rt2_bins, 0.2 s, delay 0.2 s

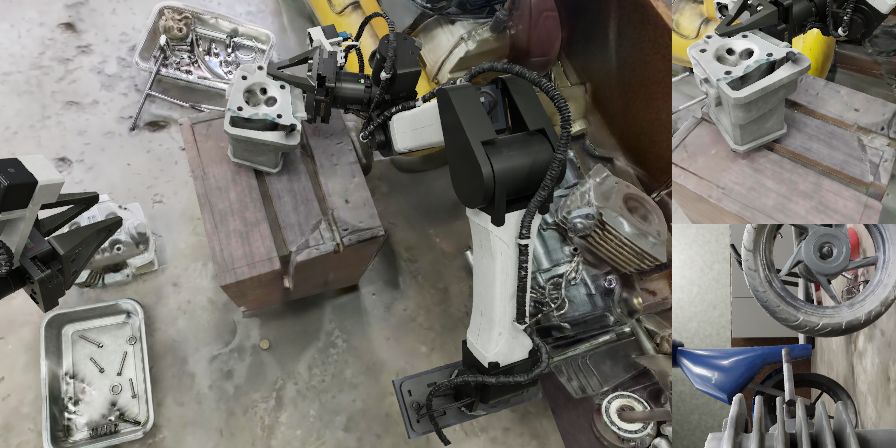R 499 -97 416, 33 94 -4, 0 -4 -100, 55. L 276 135 554, 47 -81 -36, -86 -51 2, 33. Camera 63 11 1022, 30 -21 -93, -26 -96 13

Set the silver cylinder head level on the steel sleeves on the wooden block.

0 127 128 112 127 138 127 215 128 128 128 128 128 128 166
